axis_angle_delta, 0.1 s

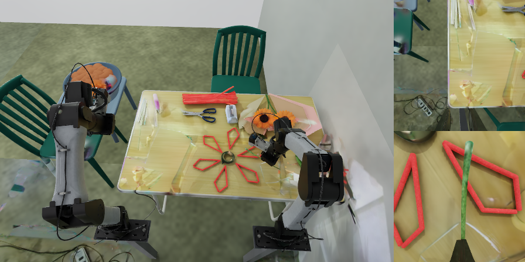R 320 -269 61, 13 22 -97, 84 -54 -1, 2. L 275 339 331, 49 -3 -87, -1 -100 2, 21. Camera -185 1 985, 57 3 -82, 5 -100 -1

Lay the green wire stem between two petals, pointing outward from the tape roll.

right position: 0.7 1.4 -0.7; rotation: 0.02 -0.21 0.98 9.0; gripper: 0.0
left position: 0.0 0.0 0.0; rotation: 0.16 -0.98 -0.09 0.1; gripper: 2.2
